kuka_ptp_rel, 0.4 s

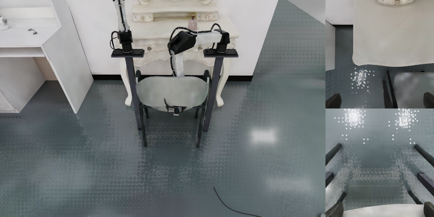R joints 123 171 75 13 -2 -59, -195 -16 -321, -10 8 -99, -5 100 8, 94. L joints 14 77 99 -83 6 11, 279 348 320, 49 1 -87, 1 -100 0, 94. Camera -1133 -3 597, 72 6 -69, 5 -100 -3

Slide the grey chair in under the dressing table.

R: PTP_REL {A1 -6.40, A2 -0.40, A3 -4.41, A4 4.12, A5 0.76, A6 -5.92}
R: GRIP(93.8)
